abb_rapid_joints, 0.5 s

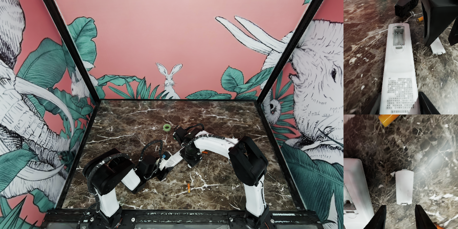R joints 44 116 82 -56 1 94, 265 -48 34, 0 -2 -100, -76 -65 2, 38. L joints -38 102 15 55 9 8, 258 66 15, 55 -64 -54, -76 -65 -1, 48. Camera -121 44 903, 63 1 -77, 1 -100 0
T_ROB_R: MoveAbsJ [44.2,116.0,81.6,-56.1,1.2,93.8], vmax, fine, tool0;
T_ROB_R: g_MoveTo 38.4;
T_ROB_L: MoveAbsJ [-37.5,101.9,15.2,54.6,8.9,7.6], vmax, fine, tool0;
T_ROB_L: g_MoveTo 48.5;

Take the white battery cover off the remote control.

T_ROB_R: MoveAbsJ [44.1,113.4,83.2,-59.9,0.9,93.7], vmax, fine, tool0;
T_ROB_R: g_MoveTo 39.3;
T_ROB_L: MoveAbsJ [-37.5,102.0,15.7,52.2,8.7,7.4], vmax, fine, tool0;
T_ROB_L: g_MoveTo 4.2;
